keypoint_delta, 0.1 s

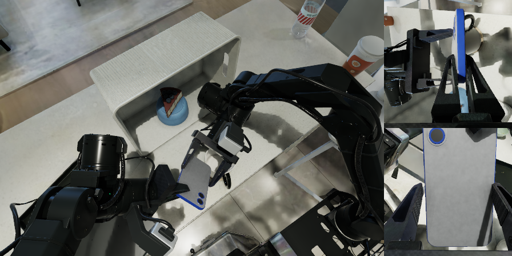R 12 525 116, -55 25 -80, -83 -32 46, 71. L -18 482 71, 73 67 16, -53 70 -48, 9. Camera 724, 0 92 40, 100 0 0

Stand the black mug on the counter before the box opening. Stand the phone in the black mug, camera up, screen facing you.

R499500500522508490482492510 L501500500505494504496507495
